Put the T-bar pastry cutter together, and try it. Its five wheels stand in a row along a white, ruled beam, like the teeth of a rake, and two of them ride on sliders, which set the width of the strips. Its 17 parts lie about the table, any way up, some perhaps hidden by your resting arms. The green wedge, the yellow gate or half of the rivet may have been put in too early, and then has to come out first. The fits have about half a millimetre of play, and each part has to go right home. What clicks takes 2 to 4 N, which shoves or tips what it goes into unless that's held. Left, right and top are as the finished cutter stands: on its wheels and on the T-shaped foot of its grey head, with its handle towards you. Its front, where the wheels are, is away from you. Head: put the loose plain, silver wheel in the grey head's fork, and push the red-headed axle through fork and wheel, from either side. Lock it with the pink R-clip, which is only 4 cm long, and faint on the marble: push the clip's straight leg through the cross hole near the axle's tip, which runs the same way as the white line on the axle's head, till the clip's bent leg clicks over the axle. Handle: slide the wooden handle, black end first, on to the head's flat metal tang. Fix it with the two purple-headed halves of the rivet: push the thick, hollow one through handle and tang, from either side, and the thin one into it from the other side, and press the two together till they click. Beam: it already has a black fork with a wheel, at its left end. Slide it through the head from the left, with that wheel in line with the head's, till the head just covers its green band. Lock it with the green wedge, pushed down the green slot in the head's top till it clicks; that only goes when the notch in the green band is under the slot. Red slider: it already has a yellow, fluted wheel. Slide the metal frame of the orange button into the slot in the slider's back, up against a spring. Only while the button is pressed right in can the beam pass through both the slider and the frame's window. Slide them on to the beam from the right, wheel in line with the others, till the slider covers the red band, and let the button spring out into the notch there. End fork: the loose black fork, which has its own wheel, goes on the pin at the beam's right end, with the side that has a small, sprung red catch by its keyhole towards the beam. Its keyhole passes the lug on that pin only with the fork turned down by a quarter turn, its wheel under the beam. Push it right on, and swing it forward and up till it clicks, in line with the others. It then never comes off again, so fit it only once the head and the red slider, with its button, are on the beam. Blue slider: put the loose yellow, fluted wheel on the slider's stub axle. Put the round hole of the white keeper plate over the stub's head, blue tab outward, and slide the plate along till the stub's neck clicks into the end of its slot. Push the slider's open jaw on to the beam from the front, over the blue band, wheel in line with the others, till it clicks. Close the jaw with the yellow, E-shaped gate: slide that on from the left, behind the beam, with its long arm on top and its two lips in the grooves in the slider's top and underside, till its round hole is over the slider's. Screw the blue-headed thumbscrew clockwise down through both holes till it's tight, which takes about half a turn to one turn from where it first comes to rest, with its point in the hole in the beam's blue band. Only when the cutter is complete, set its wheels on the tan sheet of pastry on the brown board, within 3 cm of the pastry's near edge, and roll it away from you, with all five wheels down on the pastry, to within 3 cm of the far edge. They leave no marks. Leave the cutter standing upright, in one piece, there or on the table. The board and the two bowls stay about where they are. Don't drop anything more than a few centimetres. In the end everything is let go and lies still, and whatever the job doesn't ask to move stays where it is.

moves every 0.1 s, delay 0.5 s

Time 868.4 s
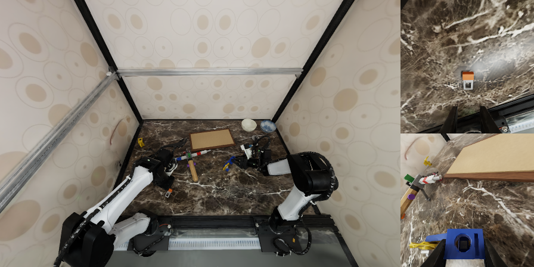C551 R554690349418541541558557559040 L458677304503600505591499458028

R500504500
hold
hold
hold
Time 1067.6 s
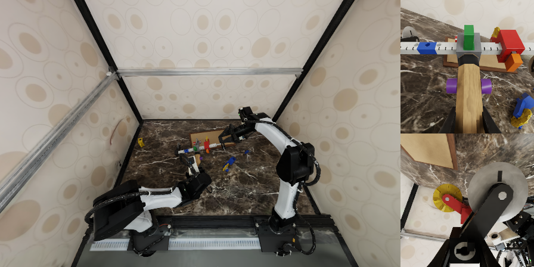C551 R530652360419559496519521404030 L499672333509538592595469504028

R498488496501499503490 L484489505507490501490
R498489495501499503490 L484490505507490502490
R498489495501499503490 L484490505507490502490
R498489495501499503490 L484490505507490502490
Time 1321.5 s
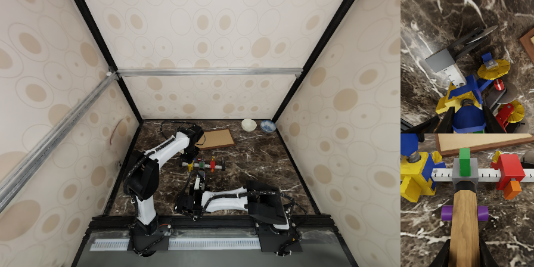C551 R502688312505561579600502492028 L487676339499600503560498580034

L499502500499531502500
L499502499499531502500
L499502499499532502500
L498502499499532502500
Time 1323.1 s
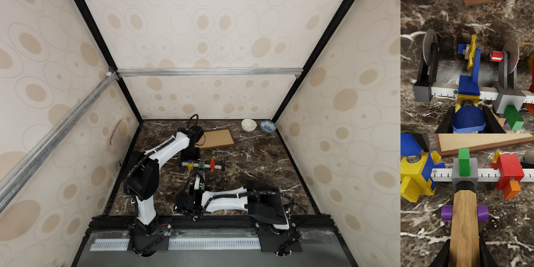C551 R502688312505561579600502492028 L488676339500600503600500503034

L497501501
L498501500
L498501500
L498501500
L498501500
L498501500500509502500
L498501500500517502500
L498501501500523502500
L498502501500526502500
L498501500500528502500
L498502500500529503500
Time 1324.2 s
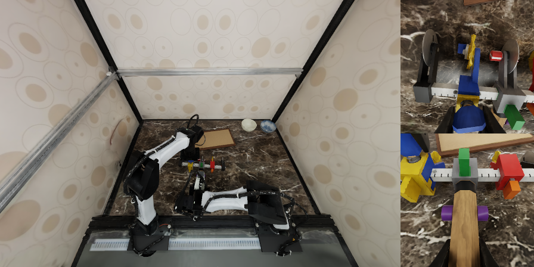C551 R502688312505561579600502492028 L488676339500600502600500501034

L498501500500529502500
L498501501500529502500
L498501501500521502500
L498501501500514502500
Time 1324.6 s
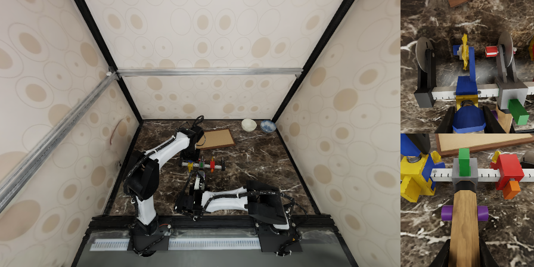C551 R502688312505561579600502492028 L488676338500600502598500478034

L498501501500507502500
L498501501500504501500
L498501501
L498501501
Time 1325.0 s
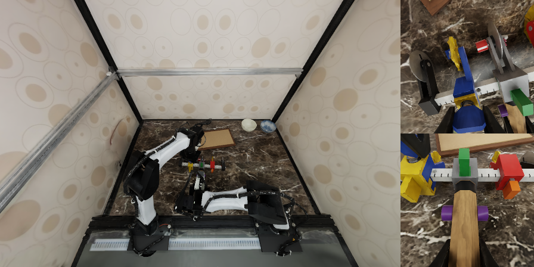C551 R502688312505561579600502492028 L488676338500600502588501453034

L498501501
L498501501
L498501501
L498501501
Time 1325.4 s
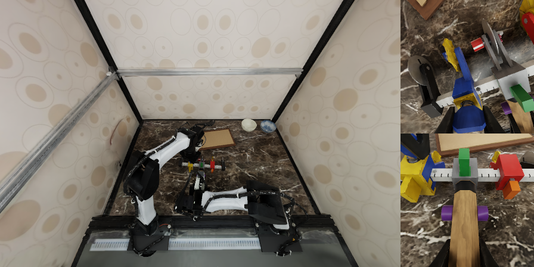C551 R502688312505561579600502492028 L488676338500600502586501449034

hold
hold
hold
hold
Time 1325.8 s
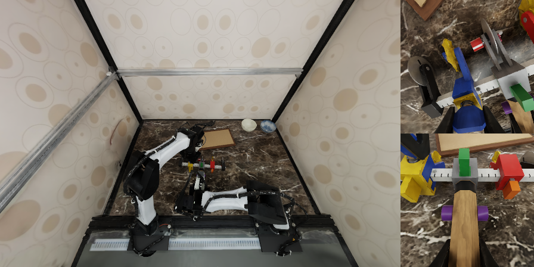C551 R502688312505561579600502492028 L488676338500600502585501448034

L499501501
L499501500500508502500
L499501500500516502500
L499501501500522502500
L499501501500526502500
L499501501500528502500
L499501501500528502500
L500501501500529502500
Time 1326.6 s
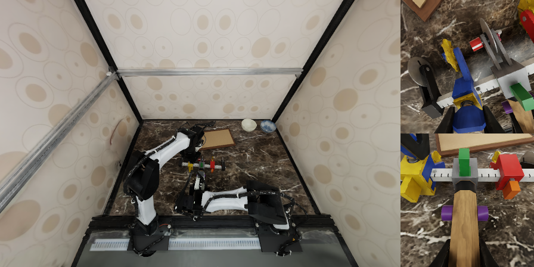C551 R502688312505561579600502492028 L488676338500600502582501443034

L500501501500529502500
L500501502500521502500
L500501502500513501500
L500501502500507501500
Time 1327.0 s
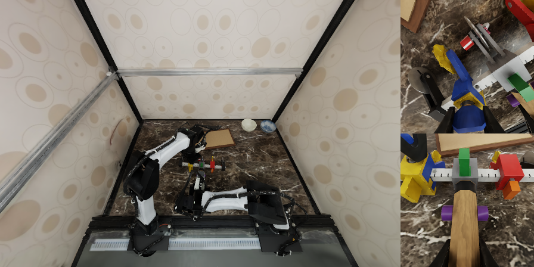C551 R502688312505561579600502492028 L488676338500600502566501425034

L500501502501504501500
L500501502
L501501502
L501501502
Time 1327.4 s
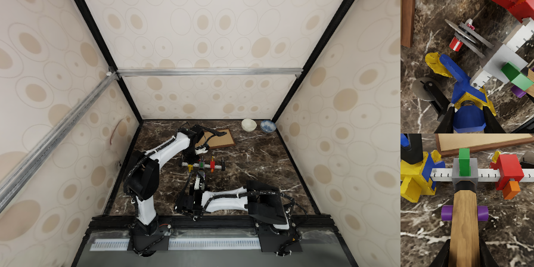C551 R502688312505561579600502492028 L488676338500600502547502412034

L501501502
L501501502
L501501502
L501501502
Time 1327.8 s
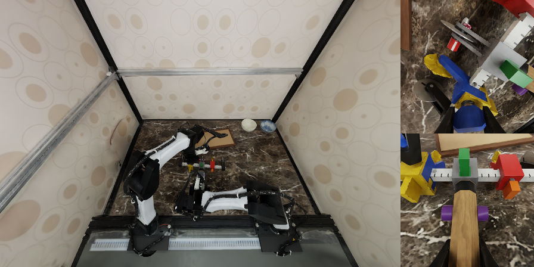C551 R502688312505561579600502492028 L488677338499600502544502410034

L501501502
L501501502
L501500502
L501500502
L501500502500507500500
L501501502500515500500
L501501502500522500500
L501501502500526500500
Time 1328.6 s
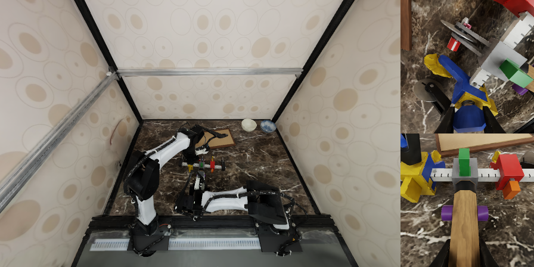C551 R502688312505561579600502492028 L488677338499600502544502410034

L501501502500527500500
L501501502500528500500
L501501502500521500500
L501500502500513500500
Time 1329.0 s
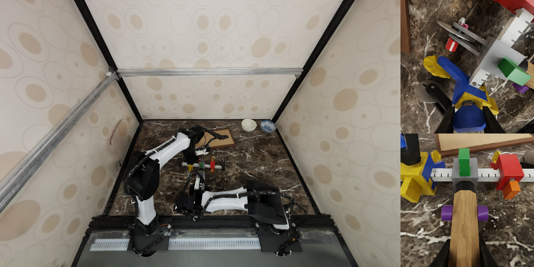C551 R502688312505561579600502492028 L488677338499600502535502406034

L501500502500506499500
L501500502500503499500
L502500502
L502500502
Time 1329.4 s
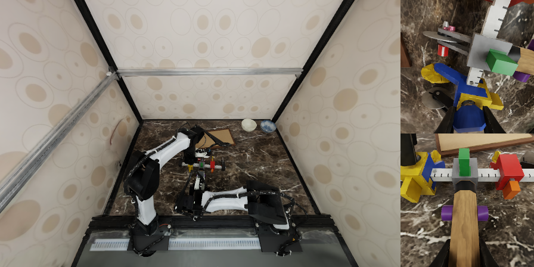C551 R502688312505561579600502492028 L488677338498600502510502401034

L502500502
L502500502
L502500502
L502500502
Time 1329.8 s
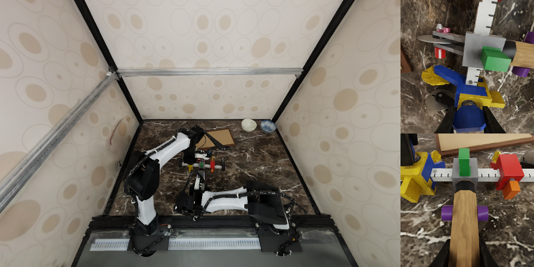C551 R502688312505561579600502492028 L487677338498600502505502400034

L502500502
L502500502
L502500501
L502500501
L502500501
L502500501
L502500501
L502500501
L502500501
L502500501
hold
L501500501500508499500
L501500500500516500500
L501500500499523500500
L501500500500526500500
L501500500500528500500
L501500500500529500500
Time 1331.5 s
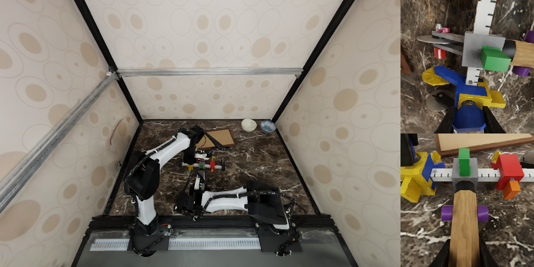C551 R502688312505561579600502492028 L487677338498600502503502400034

L501500500500521500500
L501500500500513500500
L501500500500507500500
L501500500500504500500
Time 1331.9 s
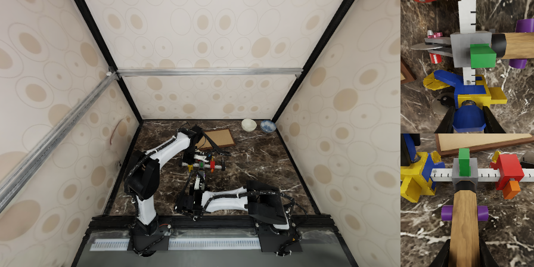C551 R502688312505561579600502492028 L487677338498600502481501402034

hold
hold
hold
L501500500500505500500
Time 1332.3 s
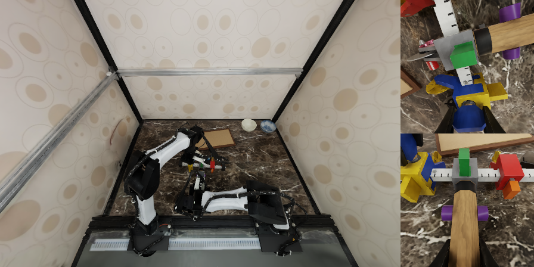C551 R502688312505561579600502492028 L487677338498600502466501406034

L501500500500509500500
L501500499500512500500
L501500500500513500500
L501500499500510500500
